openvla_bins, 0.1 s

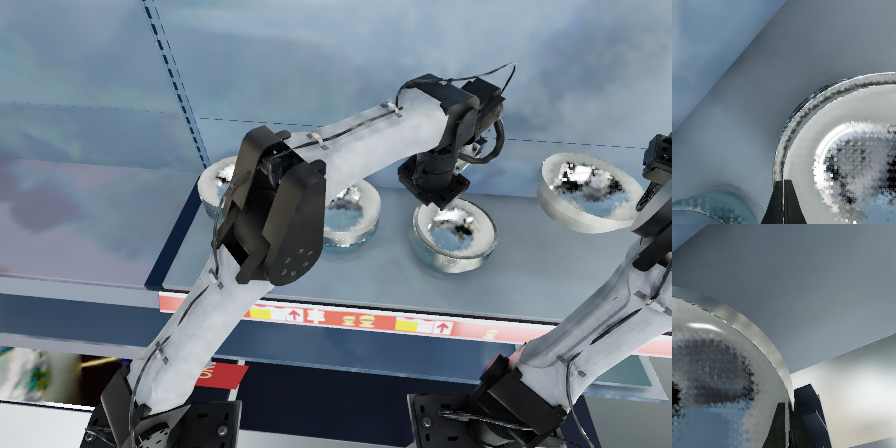R 456 -28 500, -3 57 82, 84 46 -29, 4. L 170 -45 629, 16 37 91, 64 66 -38, 3. Camera 575, 2 -63 -78

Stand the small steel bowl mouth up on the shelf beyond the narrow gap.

128 128 128 128 128 128 0 126 127 124 127 127 129 0
